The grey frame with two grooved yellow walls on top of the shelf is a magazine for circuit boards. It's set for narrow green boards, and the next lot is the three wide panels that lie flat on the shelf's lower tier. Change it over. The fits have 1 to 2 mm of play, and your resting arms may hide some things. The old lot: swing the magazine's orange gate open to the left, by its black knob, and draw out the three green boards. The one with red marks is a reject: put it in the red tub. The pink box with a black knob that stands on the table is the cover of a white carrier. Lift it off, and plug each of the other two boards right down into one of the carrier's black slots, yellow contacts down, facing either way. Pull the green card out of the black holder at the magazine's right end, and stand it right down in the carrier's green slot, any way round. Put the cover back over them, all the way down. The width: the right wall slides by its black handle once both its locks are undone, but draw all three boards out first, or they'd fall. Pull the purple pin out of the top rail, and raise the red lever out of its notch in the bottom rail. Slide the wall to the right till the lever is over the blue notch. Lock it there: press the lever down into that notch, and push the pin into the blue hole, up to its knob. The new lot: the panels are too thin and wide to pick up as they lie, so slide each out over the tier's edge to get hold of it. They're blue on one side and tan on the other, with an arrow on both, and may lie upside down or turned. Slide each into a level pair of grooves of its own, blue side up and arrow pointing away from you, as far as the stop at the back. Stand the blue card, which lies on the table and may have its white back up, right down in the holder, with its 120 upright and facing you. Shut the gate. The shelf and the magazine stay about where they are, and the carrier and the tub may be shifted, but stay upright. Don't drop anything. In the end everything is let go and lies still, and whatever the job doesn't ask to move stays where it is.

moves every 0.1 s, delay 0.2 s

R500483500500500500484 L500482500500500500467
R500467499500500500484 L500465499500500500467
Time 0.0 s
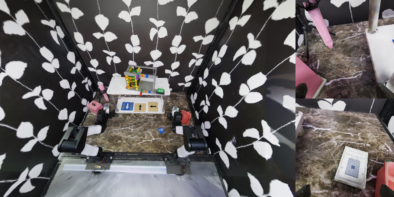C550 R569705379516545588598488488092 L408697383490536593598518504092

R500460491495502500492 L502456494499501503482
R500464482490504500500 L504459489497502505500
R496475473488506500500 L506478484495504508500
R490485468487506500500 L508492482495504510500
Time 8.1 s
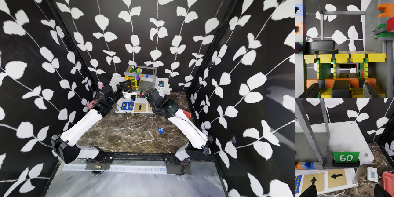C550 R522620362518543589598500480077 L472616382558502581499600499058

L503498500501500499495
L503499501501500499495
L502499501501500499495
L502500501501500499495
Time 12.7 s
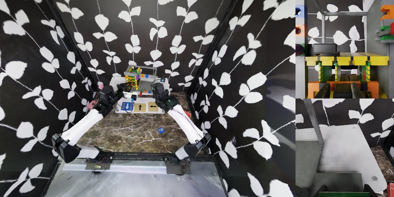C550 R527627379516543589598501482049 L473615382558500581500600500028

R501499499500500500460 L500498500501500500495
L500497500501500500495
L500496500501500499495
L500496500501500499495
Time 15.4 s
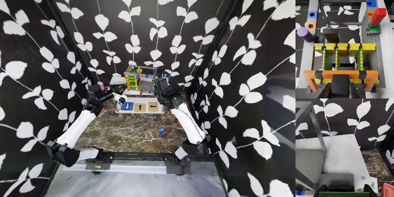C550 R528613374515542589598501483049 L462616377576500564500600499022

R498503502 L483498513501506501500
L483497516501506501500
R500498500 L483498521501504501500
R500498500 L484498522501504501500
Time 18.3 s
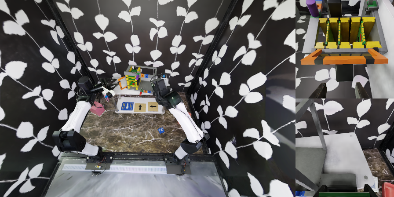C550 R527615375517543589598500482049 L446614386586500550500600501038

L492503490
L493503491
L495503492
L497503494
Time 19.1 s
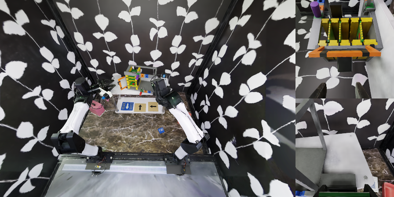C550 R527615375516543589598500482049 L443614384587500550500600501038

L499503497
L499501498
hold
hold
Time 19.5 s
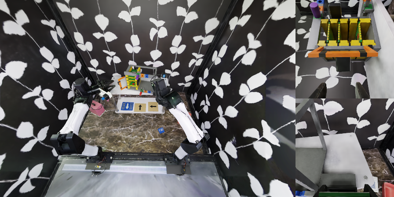C550 R527615375516543589598500482049 L442615383587500550500600500038

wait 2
L496500501493497497500
L492499501487494494500
L489499502482491492500
L487497502480489491500
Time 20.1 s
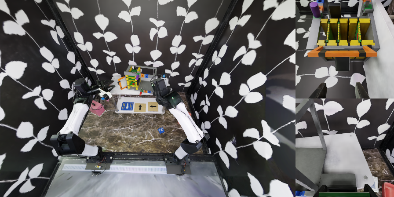C550 R527615375516543589598500482049 L442615383586501551501600497038

L486497504478488490500
L486496504478488490500
L485496504479487489500
L486497503479487489500
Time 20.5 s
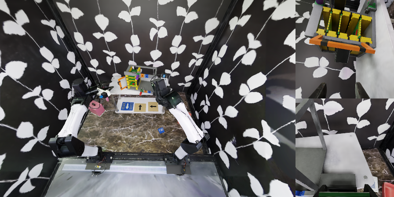C550 R527615375516543589598500482049 L438616383582505558509597478038

L485498503479487489500
L485497504480487489500
L485498504480487489500
L485499503480486489500
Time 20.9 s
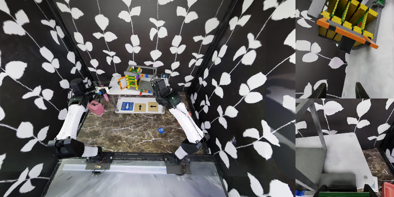C550 R527615375517543589598500482049 L434617384575511565522589460038

L485499502480486489500
L485499502481485489500
L484500502481485489500
L484500502481485489500
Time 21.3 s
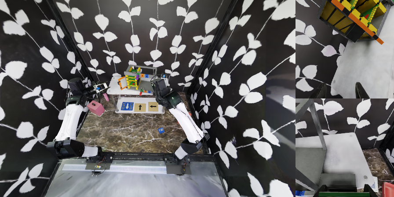C550 R527615375516543589598500482049 L430618385568518571536576446038

L484500502482485489500
L484502503482484489500
L484506505482484489500
L483507505482483489500
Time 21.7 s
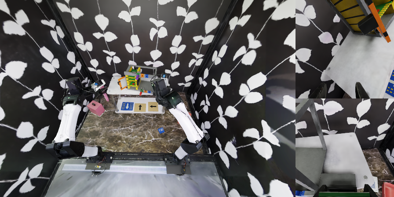C550 R527615375516543589598500482049 L426619384560526576551560439038

L483508506482483489500
L482509507482483489500
L482510508482483489500
L482511507482482490500
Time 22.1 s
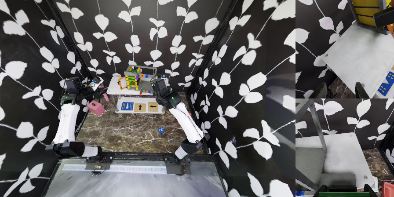C550 R527615375516543589598500482049 L422621384552534579566543438038

L482511507483482490500
L482512506483481490500
L482512506484481490500
L482512506484480490500
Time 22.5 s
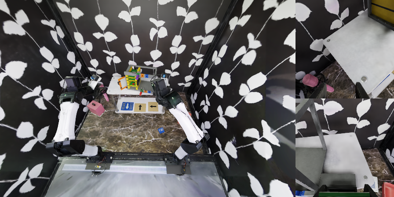C550 R527615375516543589598500482049 L418624385542544579579525444038

L482513506485480491500
L482513506485480491500
L482513506486480492500
L482514507486479492500
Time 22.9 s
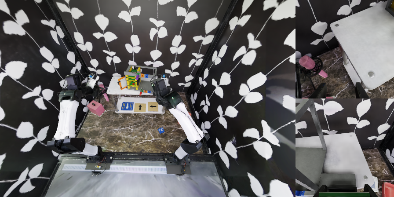C550 R527615375516543589598500482049 L413628385532554578590508457038

L482514506487479493500
L483515506487479493500
L483515506487478493500
L483516506488478494500
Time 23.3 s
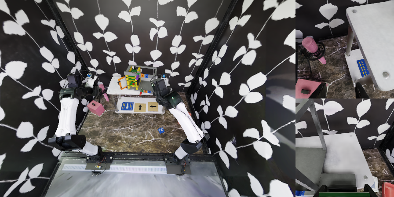C550 R527615375516543589598500482049 L408633386522563575597496475038

L481517505488476494500
L481519503488475495500
L481519504488474496500
L481519504488474496500
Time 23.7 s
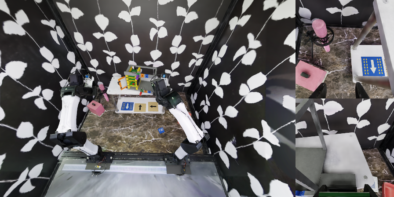C550 R527615375516543589598500482049 L402638386510572569599487499038

L481519504489474497500
L480520503490473498500
L481521503491474499500
L481520504492475500500
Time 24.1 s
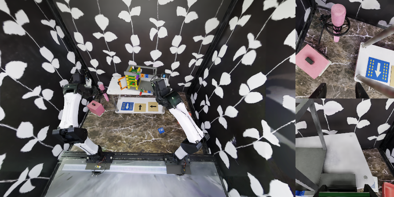C550 R527615375516543589598500482049 L397644386498580560595483525038

L481520505493475501500
L481520506493475501500
L481521506494475502500
L481522506494474503500
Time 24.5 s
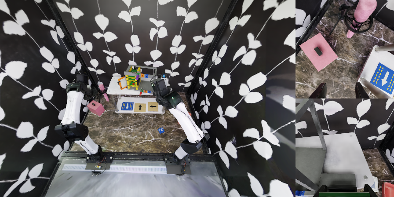C550 R527615375516543589598500482049 L391651385486586550586485550038

L481524505495474504500
L481525505495474505500
L480526505496475506500
L480530505495475507500
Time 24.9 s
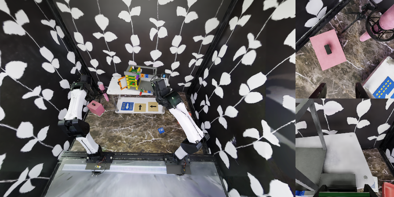C550 R527615375516543589598500482049 L386658386475588540571489570038

L482531506496478507500
L485530507496481506500
L487526508498485506500
L491517509499490505500
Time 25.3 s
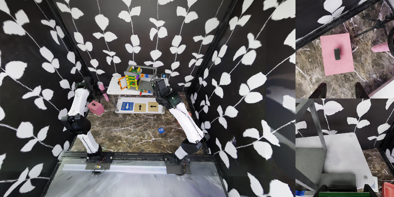C550 R527615375516543589598500482049 L381666387465589529553494585038

L492515507499494505500
L493515506498497504500
L494516505497498504500
L494516505497499504500
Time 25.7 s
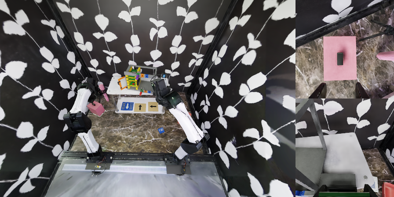C550 R527615375516543589598500482049 L379671388461589525544495589038

L494516505497499503500
L494517504496500503500
L494515505497500503500
L494513504497500503500
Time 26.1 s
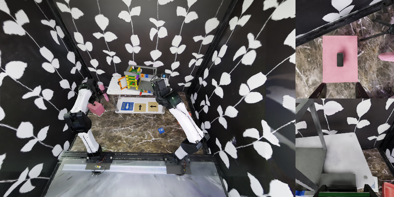C550 R527615375516543589598500482049 L379673388461589524544496590038

L494511504497500503500
L494509504497500503500
L495509504497500503500
L495509503497500503500
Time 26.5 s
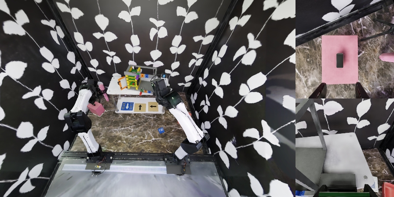C550 R527615375516543589598500482049 L379675388461589523544496590038

L495508503497500503500
L495506503498500503500
L496503502499500503500
L497499501
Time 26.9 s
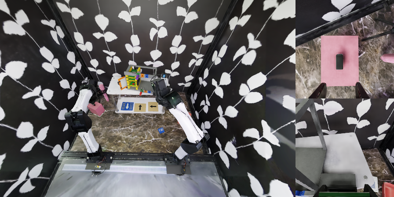C550 R527615375516543589598500482049 L378677389460589522544498590038

L499499500
hold
hold
hold
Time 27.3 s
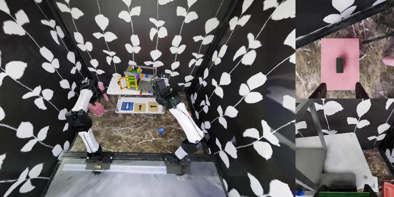C550 R527615375516543589598500482049 L377677389458588521543499590038

hold
L496510500
L492518501
L491517501
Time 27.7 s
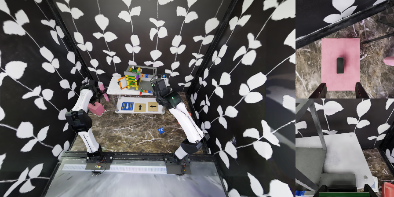C550 R527615375516543589598500482049 L377678389458588521543499590038

L490511504502499500500
L492508507
L493510506
L494513504
